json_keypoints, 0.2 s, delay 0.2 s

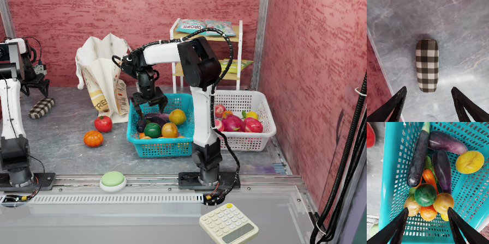R 243 -103 131, 18 -6 -98, 37 -92 12, 75. L 484 411 95, 22 -5 -98, -18 -98 1, 84. Camera -861 -207 761, 86 -1 -52, -1 -100 0
{"right": {"points": [221.8, -96.0, 249.0, 225.4, -59.7, 125.2, 260.5, -147.3, 137.1]}, "left": {"points": [457.7, 416.9, 211.7, 474.3, 359.9, 95.1, 492.8, 462.6, 94.2]}}

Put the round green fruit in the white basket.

{"right": {"points": [218.7, -93.7, 241.8, 211.5, -63.1, 116.4, 248.0, -150.8, 129.6]}, "left": {"points": [457.6, 416.7, 211.8, 474.3, 359.8, 95.1, 492.8, 462.6, 94.4]}}
